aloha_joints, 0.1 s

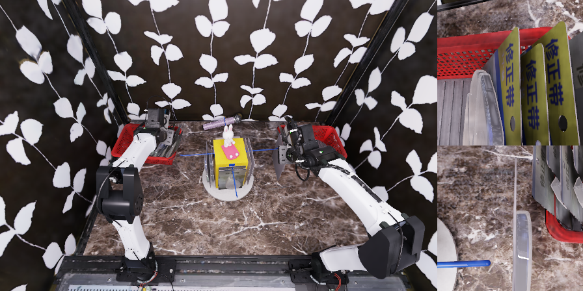R joints 20 80 73 -42 11 12, 370 -205 219, 66 4 -75, 6 -100 0, 2. L joints -2 105 87 -28 -6 9, 507 302 158, 66 9 -74, -9 -98 -19, 20. Camera -129 55 874, 63 0 -78, 1 -100 1
[-0.030, 1.829, 1.510, -0.494, -0.113, 0.165, 0.21, 0.346, 1.397, 1.274, -0.730, 0.189, 0.210, 0.02]

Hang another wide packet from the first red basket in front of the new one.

[-0.028, 1.816, 1.489, -0.462, -0.111, 0.165, 0.22, 0.347, 1.393, 1.268, -0.717, 0.181, 0.208, 0.00]
